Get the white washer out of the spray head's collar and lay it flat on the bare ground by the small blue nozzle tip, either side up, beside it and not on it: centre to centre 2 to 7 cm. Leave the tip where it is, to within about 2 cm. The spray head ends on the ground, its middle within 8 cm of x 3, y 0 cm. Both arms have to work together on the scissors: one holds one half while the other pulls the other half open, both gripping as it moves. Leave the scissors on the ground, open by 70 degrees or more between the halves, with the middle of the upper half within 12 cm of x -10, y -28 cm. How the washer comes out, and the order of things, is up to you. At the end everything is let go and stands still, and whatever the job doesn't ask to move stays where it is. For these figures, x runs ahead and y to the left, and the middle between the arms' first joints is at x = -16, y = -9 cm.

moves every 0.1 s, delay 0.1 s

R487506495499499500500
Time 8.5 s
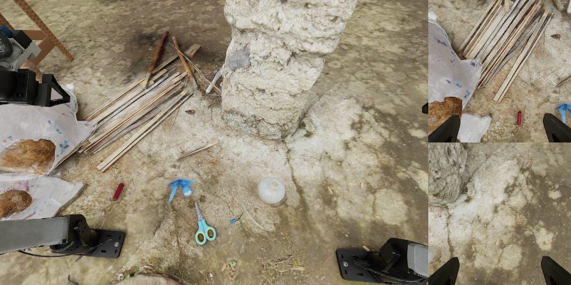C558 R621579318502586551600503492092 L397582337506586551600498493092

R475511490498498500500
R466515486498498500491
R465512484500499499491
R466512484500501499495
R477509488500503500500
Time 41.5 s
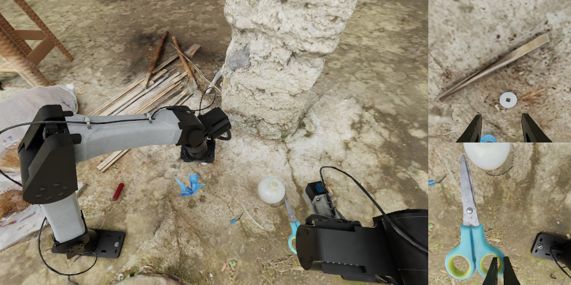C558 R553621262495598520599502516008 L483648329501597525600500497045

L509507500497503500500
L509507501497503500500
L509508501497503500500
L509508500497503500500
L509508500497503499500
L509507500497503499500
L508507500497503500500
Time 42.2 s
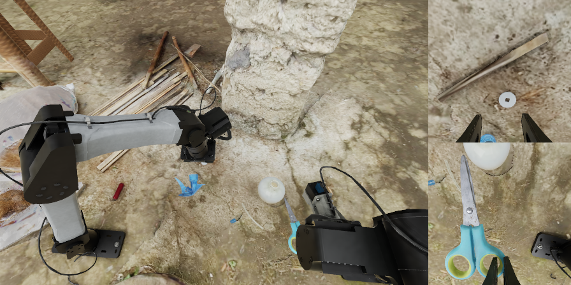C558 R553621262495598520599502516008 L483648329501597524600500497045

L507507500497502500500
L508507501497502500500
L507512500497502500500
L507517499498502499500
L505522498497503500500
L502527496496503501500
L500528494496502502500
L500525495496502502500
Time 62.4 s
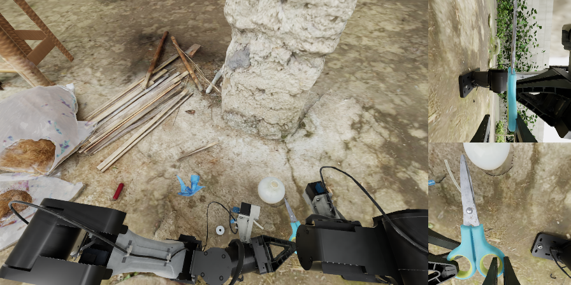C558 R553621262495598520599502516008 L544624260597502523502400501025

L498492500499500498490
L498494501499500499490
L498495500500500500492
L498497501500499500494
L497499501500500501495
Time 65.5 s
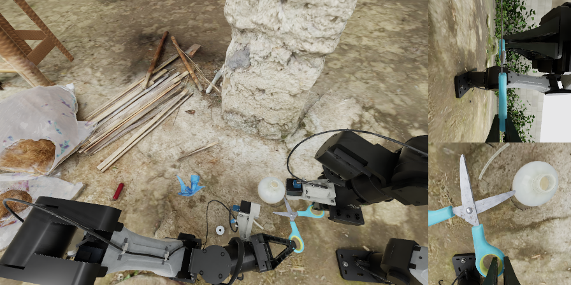C558 R558621281480598500516503599008 L544622261597501522501400503007

R494498508500479501492 L500499498
R493498508499479501492 L500498498
R494497506499484501492 L500498497
R496497503499490501492 L500498497
R497497501499494502492 L500498497
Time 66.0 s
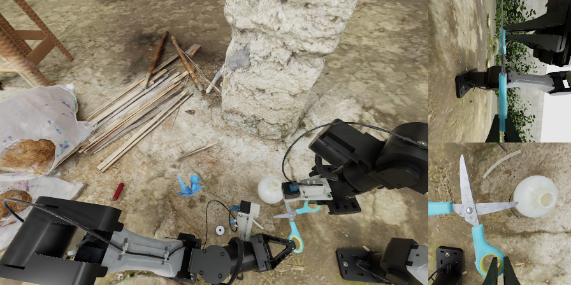C558 R556621284481598496494503600008 L544623261597502522501400502007

R498498500499497502492 L500498498
R498498500498498502493 L500498499
R498498500
R498498500
R498498500
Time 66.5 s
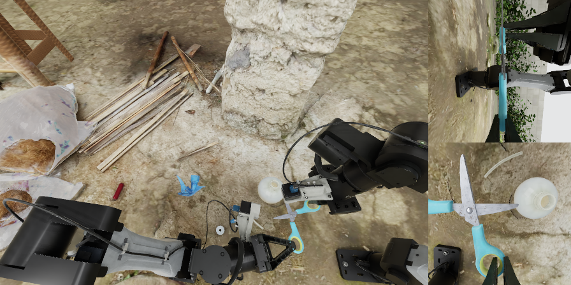C558 R556621284481598496491502600008 L544623260598502522501400502007

R498498500 L500498501
R498498500
R498498500
R498497499
R498498499
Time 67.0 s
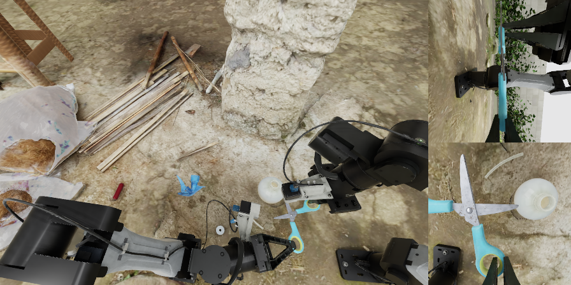C558 R556621284480598495490503599008 L544622261598501522501400502007

R498498499
R498498499
R498498499 L500500500500499500530
R498498499 L500500500500499500530
R497499499 L501500499500500500517
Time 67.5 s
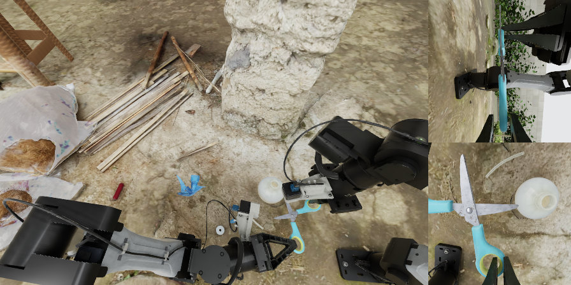C558 R556621284480598494490504599008 L543622261597501523501400502019

R498499500 L501500497
L501500497
L501500497
L489500494
L476500491
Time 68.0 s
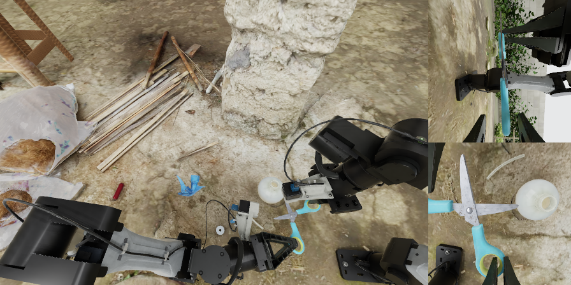C558 R556621284479598493490505599008 L543623262597501524501400500036

L465494489
L462483489498501497500
L463480490498501496500
R503512497 L468479492498500496500
R506524493 L472481493498500498500
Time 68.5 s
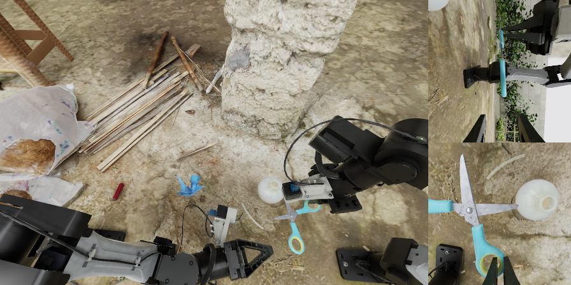C558 R556621284479598493490505599008 L530622258597502523502400500036

R512538488 L483485496
R516545484 L493490498
R516545484 L499498499
R516544484 L499501498
R515541485 L499501497
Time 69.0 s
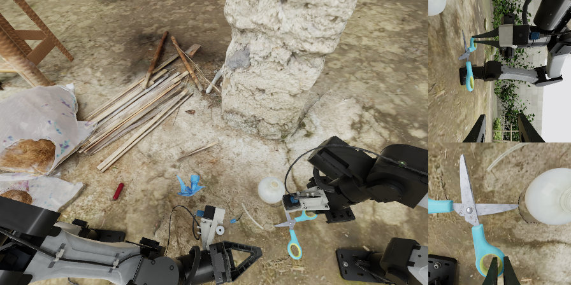C558 R559634281478597495490503599008 L523616257597500524500400500036

R514537486 L500501497
R513532488 L500500497
R510522490 L500500497
R508520492 L500500497
R506519494 L500500497
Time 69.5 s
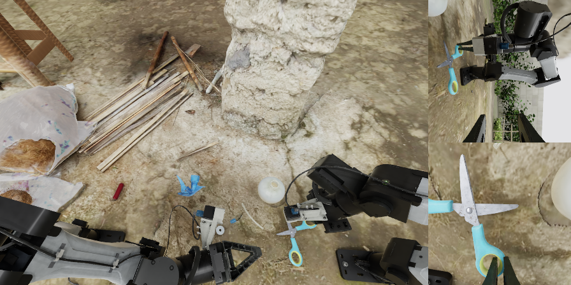C558 R562645278478597494490504599008 L523617257597501525501400500036

R507520493 L500500497
R507517492499500497492 L500500497
R507516493499500497492 L500500497
R507517493499500497492 L500500498
R508519493498500497493
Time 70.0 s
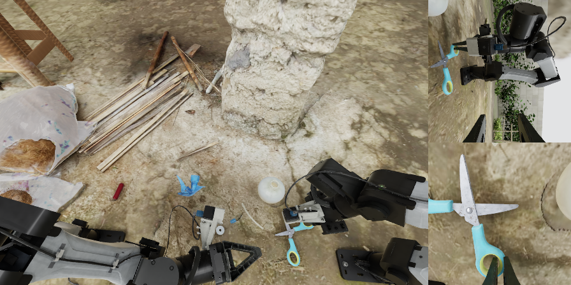C558 R561648278477597495490502600008 L523617257597501524501400500036

R508520493498500496493
R508519493498500496493
R508515493498500497493
R508512493499500497493
R508511494499500497493
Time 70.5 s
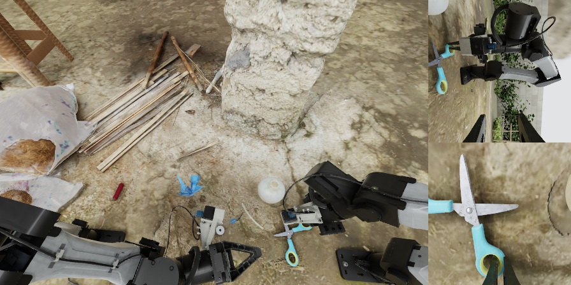C558 R562651278478597495491503600008 L523617257597501524501400501036

R507510494499500497493
R507510494499500497493
R507510494499500497493
R507510494499500497493
R507510494499499497493
R507510494499499497493
R507508495
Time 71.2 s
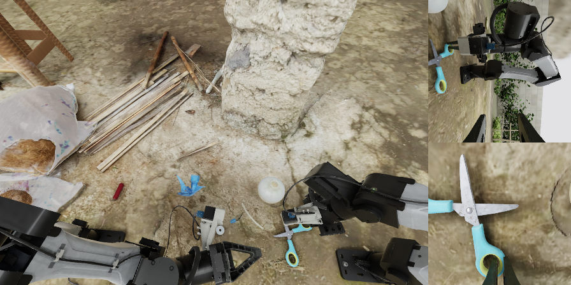C558 R562652278478597495491503599008 L523617257597501524501400502036

R506507496
R505507496
R505506497
R505506497
R505506497
R505506497
R505506497
R504505497
R503504498
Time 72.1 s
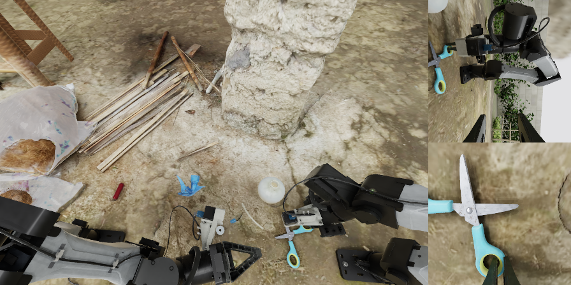C558 R563653277479598494490504599008 L523617257597501524500400502036

R501502499
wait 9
R501501499500500500514
R501501500500500500512
R501501499500500500509
R502501500
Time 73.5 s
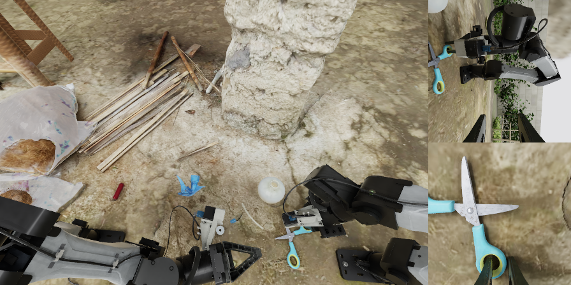C558 R563654277479598494490504599019 L523617256597501524500400502036

R502501500
R502501500
R501497500
R501494501
R499487501
R497481503
R494466506
R490453509503500503500
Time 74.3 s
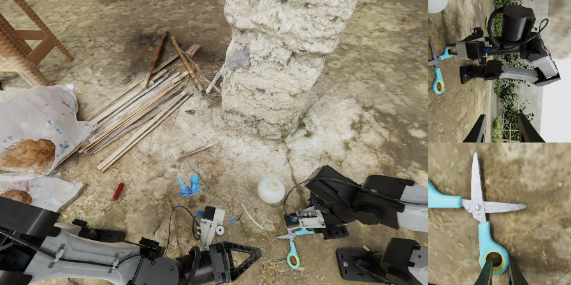C558 R565652275483598491490507599019 L523617256597501524500400502036

R488445511504500505500
R488445510505500505500
R490456508504500505500
R492465508504500504500
R494477506503501503500
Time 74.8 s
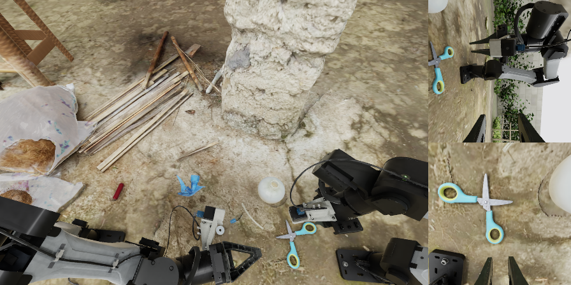C558 R563636276482598492490506599019 L523617256597501524500400502036

R494483505503501503500
R495487504503501503500
R496488504502501503500
R496487504502501503500
R496488504502501503500
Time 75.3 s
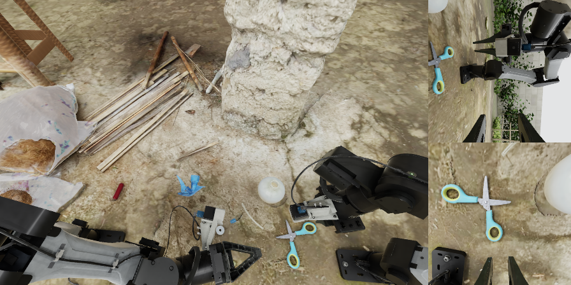C558 R563634276482598492490506599019 L523617256597501524500400502036

R495488504502501503500
R495488505502501503500
R496488504502501503500
R495487504502501503500
R495487504503501503500
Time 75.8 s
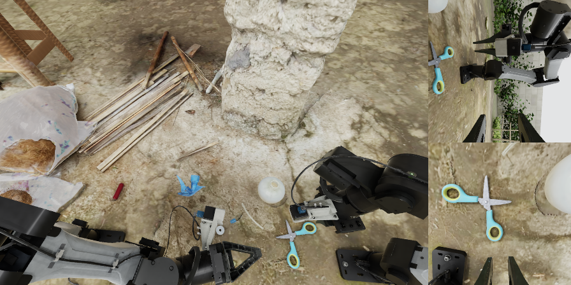C558 R563634276482598492490506599019 L523617256597501524500400502036

R495488505503501503500
R495488505502501503500
R496488504502501503500
R496488504502501503500
R496488504502500503500
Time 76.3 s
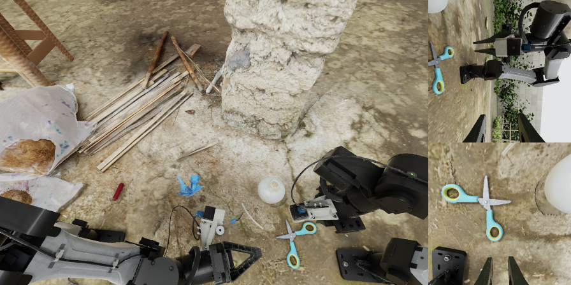C558 R563634276482598492490506599019 L523617256597501524500400502036

R495488504502500503500
R495488504502500503500
R495488505502501503500
R495488505502501503500
R495488505502500503500
R495487504502500503500
R495488504502500503500
done
